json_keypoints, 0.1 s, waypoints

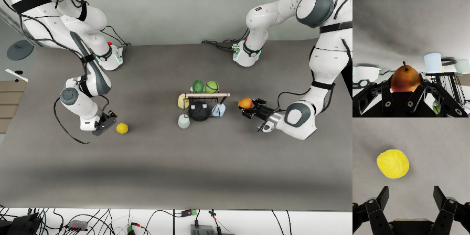R 547 -403 111, 3 -3 -100, 70 -72 4, 79. L 407 422 99, -68 -56 -48, 64 -77 0, 75. Camera 797 35 936, -34 -4 -94, 0 100 -4
{"right": {"points": [542.8, -399.2, 230.4, 512.3, -367.1, 108.3, 581.3, -438.3, 112.7]}, "left": {"points": [488.2, 489.1, 156.8, 437.1, 385.6, 99.1, 376.5, 459.0, 99.5]}}

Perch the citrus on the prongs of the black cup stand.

{"right": {"points": [540.9, -396.3, 233.2, 506.3, -360.9, 113.3, 575.9, -431.0, 113.1]}, "left": {"points": [489.1, 489.4, 154.7, 425.6, 401.0, 97.2, 390.0, 443.8, 97.6]}}
